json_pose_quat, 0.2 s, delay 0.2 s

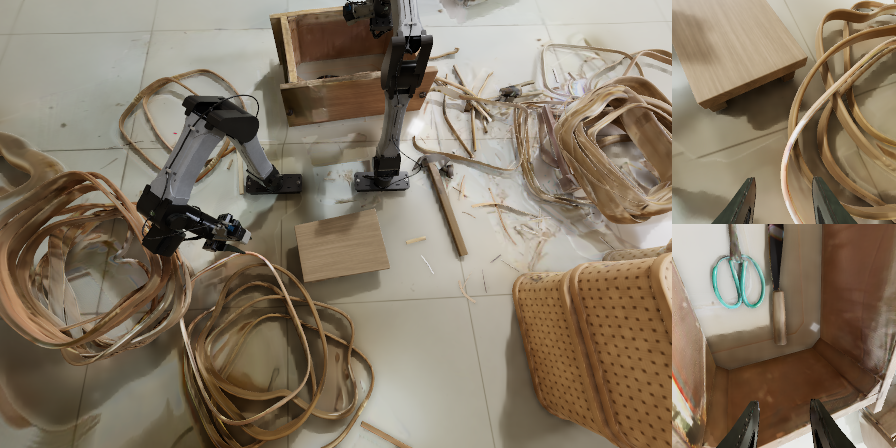R 422 -170 263, 32 2 -95, 95 3 32, 37. L -255 242 172, -29 -64 -71, -94 33 9, 42. Camera -414 5 898, 28 -3 -96, -4 -100 2
{"right": {"position": [0.422, -0.170, 0.263], "rotation": [0.111, 0.687, 0.708, 0.120], "gripper": 0.037}, "left": {"position": [-0.255, 0.242, 0.172], "rotation": [0.334, 0.551, -0.742, 0.185], "gripper": 0.042}}

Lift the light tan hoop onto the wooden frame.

{"right": {"rotation": [0.111, 0.686, 0.709, 0.119]}, "left": {"position": [-0.259, 0.242, 0.119], "rotation": [0.311, 0.540, -0.754, 0.209], "gripper": 0.028}}
